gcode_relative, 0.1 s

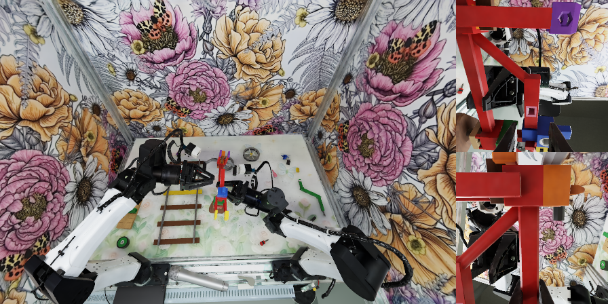R 224 -4 310, 31 92 24, 21 18 -96, 14. L 209 25 377, -4 -97 -22, -20 -21 96, 30. Camera -98 -26 885, 63 -1 -77, -3 -100 0

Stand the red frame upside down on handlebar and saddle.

T1 G91 G1 X0.0 Y0.0 Z0.0 A0.0 B0.0 C0.0 S0.0
T2 G91 G1 X-0.8 Y-5.5 Z-3.1 A-0.2 B-0.1 C-0.2 S30.6
